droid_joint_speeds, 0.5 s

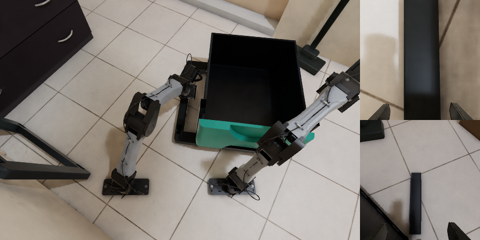R joints -52 102 114 -64 2 2, 272 -589 304, 36 -51 -78, -82 -57 0, 65. L joints -33 128 102 -37 -11 -22, 467 -32 55, 46 -7 -88, -14 -99 1, 66. Camera -179 -5 994, 46 0 -89, 0 -100 0

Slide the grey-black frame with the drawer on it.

[0.00, 0.00, 0.00, 0.00, 0.00, 0.00, 0.28, 0.03, 0.16, 0.06, 0.10, 0.01, 0.02, 0.28]
